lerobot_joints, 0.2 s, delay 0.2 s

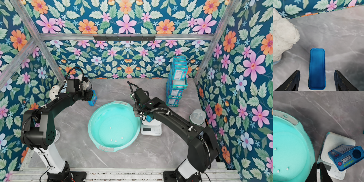R joints 38 90 76 -46 12 21, 333 -91 180, 51 13 -85, 25 -97 0, 7. L joints -1 107 73 -12 9 9, 500 266 124, 68 -17 -71, -24 -97 0, 60. Camera -112 -61 905, 63 -1 -78, -1 -100 0
{"right_j1.pos": 38.3, "right_j2.pos": 90.0, "right_j3.pos": 76.1, "right_j4.pos": -45.6, "right_j5.pos": 12.3, "right_j6.pos": 20.6, "right_grip.pos": 7, "left_j1.pos": -1.3, "left_j2.pos": 106.5, "left_j3.pos": 73.3, "left_j4.pos": -12.4, "left_j5.pos": 8.7, "left_j6.pos": 8.6, "left_grip.pos": 64}

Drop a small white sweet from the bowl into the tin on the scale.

{"right_j1.pos": 27.0, "right_j2.pos": 82.6, "right_j3.pos": 70.1, "right_j4.pos": -40.0, "right_j5.pos": 5.1, "right_j6.pos": 7.8, "right_grip.pos": 2, "left_j1.pos": -1.3, "left_j2.pos": 106.5, "left_j3.pos": 73.3, "left_j4.pos": -12.4, "left_j5.pos": 8.7, "left_j6.pos": 8.6, "left_grip.pos": 65}
